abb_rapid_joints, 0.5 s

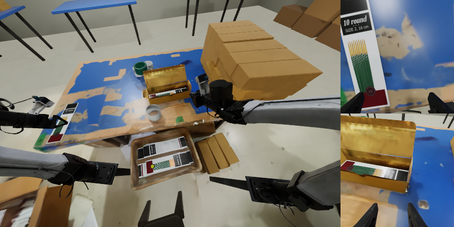R joints 42 109 59 25 11 5, 413 -70 129, 79 45 -43, 50 -87 0, 43. L joints 61 95 63 -47 17 57, 204 665 90, 34 3 -94, 4 -100 -2, 91. Camera 31 17 528, 52 8 -85, 8 -100 -4
T_ROB_R: MoveAbsJ [42.0,109.3,59.0,24.7,11.2,4.9], vmax, fine, tool0;
T_ROB_R: g_MoveTo 43.1;
T_ROB_L: MoveAbsJ [60.7,94.9,63.3,-46.8,16.8,56.9], vmax, fine, tool0;
T_ROB_L: g_MoveTo 91.1;

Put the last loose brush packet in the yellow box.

T_ROB_R: g_MoveTo 42.6;
T_ROB_L: MoveAbsJ [73.9,95.5,58.8,-41.1,20.4,59.5], vmax, fine, tool0;
T_ROB_L: g_MoveTo 91.5;
